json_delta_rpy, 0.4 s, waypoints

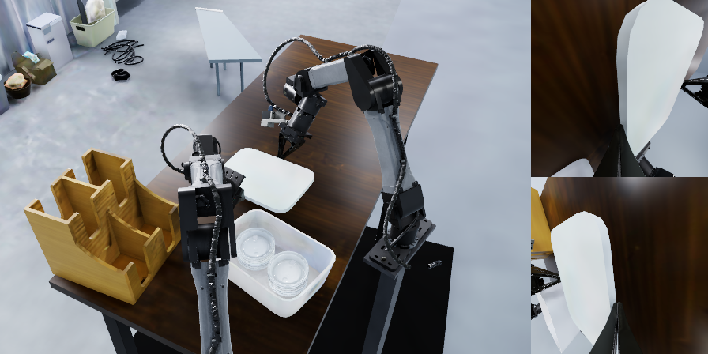R 400 -342 62, 15 56 -82, 5 -83 -56, 2. L 379 -148 54, 0 -64 -77, 5 -77 63, 0. Camera -280 537 939, 49 -58 -65, -77 -64 0

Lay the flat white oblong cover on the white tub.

{"right": {"position": {"x": -25.3, "y": 37.5, "z": 81.6}, "rotation": {"roll": 5.2, "pitch": 1.9, "yaw": 1.6}, "grip": 0.03}, "left": {"position": {"x": -11.0, "y": 6.9, "z": 97.4}, "rotation": {"roll": -3.4, "pitch": -2.3, "yaw": -0.5}}}
